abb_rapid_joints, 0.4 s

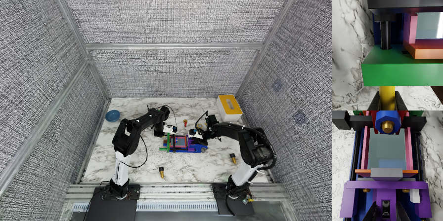R joints 13 100 53 -29 -43 -72, 291 -121 53, 2 69 -72, 100 -1 2, 22. L joints -30 120 90 -57 2 61, 344 96 45, 1 -5 -100, -100 3 -2, 16. Camera -138 52 897, 64 0 -77, 0 -100 -1
T_ROB_R: MoveAbsJ [13.1,100.5,53.0,-29.0,-42.6,-71.7], vmax, fine, tool0;
T_ROB_R: g_MoveTo 21.9;
T_ROB_L: MoveAbsJ [-30.3,119.9,89.7,-57.5,1.9,61.3], vmax, fine, tool0;
T_ROB_L: g_MoveTo 16.0;

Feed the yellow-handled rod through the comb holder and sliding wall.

T_ROB_R: MoveAbsJ [12.9,100.5,52.7,-28.7,-42.6,-71.4], vmax, fine, tool0;
T_ROB_R: g_MoveTo 0.0;
T_ROB_L: MoveAbsJ [-32.1,121.2,91.6,-56.1,3.3,59.7], vmax, fine, tool0;
T_ROB_L: g_MoveTo 13.8;
